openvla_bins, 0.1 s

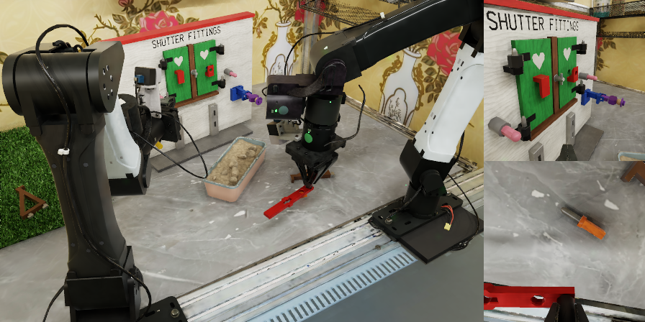R 134 36 756, -2 79 61, 74 -39 54, 12. L -148 -123 804, 30 -62 73, 95 17 -25, 0. Camera 545, 0 -83 -56

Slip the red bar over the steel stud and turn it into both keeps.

122 120 130 139 123 123 0 128 128 128 128 128 128 0
